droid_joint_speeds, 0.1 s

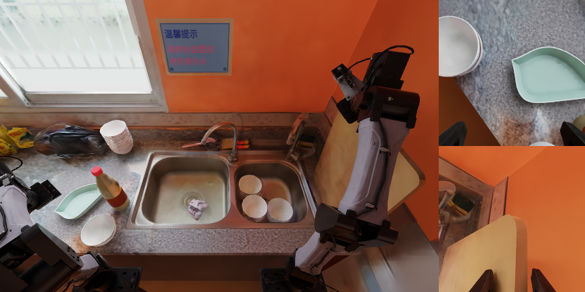R joints -19 95 135 -71 10 -48, 371 -468 472, 74 -44 -52, 5 -72 69, 37. L joints 50 69 61 -52 0 -4, 187 542 191, 30 39 -87, 81 -59 2, 90. Camera -124 -66 818, 68 0 -73, 0 -100 0

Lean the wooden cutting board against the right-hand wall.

[-0.01, -0.01, -0.02, 0.01, -0.01, -0.01, 0.59, 0.00, 0.00, 0.00, 0.00, 0.00, 0.00, 0.02]
